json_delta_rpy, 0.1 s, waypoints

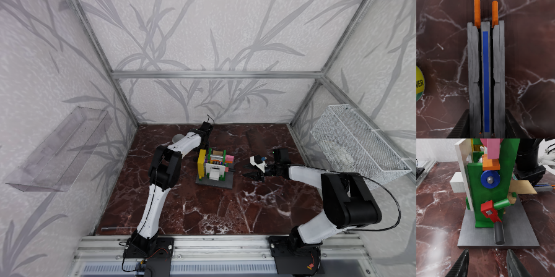R 306 -133 110, 16 93 -34, 99 -17 0, 44. L 502 106 34, 38 8 -92, -8 -99 -11, 36. Camera -51 61 800, 64 -1 -77, -1 -100 0

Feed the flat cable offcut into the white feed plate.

{"right": {"position": {"x": 0.5, "y": -0.1, "z": -0.3}, "rotation": {"roll": 0.1, "pitch": 0.6, "yaw": -0.3}}, "left": {"position": {"x": 11.6, "y": -5.2, "z": 13.7}, "rotation": {"roll": -1.8, "pitch": -3.7, "yaw": -0.3}, "grip": 0.27}}
